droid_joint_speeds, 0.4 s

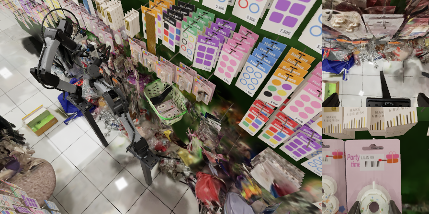R joints 77 125 103 72 62 -48, 261 164 1218, 93 10 35, 9 -99 3, 35. L joints 22 64 91 -91 9 19, 195 362 1111, 47 2 -88, 2 -100 -1, 93. Camera -260 -670 2002, 42 34 -84, 63 -78 0

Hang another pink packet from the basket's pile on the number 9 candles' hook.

[0.00, -0.01, 0.00, -0.02, 0.01, 0.01, 0.70, 0.00, 0.00, 0.00, 0.00, 0.00, 0.00, 0.00]
